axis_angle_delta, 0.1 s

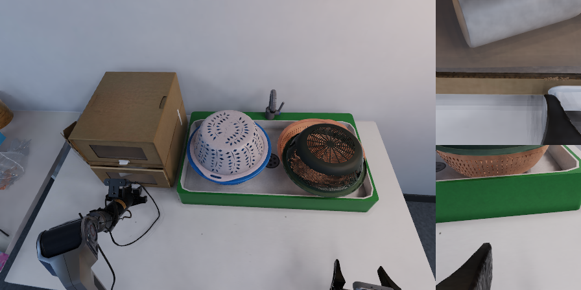R 176 -301 141, 95 -7 -31, -8 -100 -1, 100. L 426 410 20, 79 0 -61, -1 -100 -1, 31. Camera -6 -2 889, 60 11 -79, 9 -99 -6

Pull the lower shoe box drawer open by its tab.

left position: -3.7 -0.1 -0.2; rotation: 0.03 0.99 0.16 0.1; gripper: 0.0
